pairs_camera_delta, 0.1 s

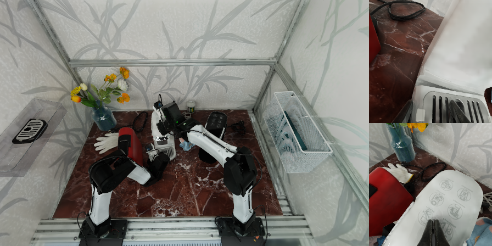R -117 0 848, -53 -8 85, 75 -51 42, 0. L -153 178 990, -10 -41 91, 90 -43 -10, 47. Camera 903, -1 -64 -77

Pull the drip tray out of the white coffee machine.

R: position x=+2 y=+6 z=+6 rotation rx=-1.1 ry=+1.1 rz=-0.9 | L: position x=+25 y=+21 z=-20 rotation rx=-0.9 ry=+4.5 rz=+0.8 grip=-1
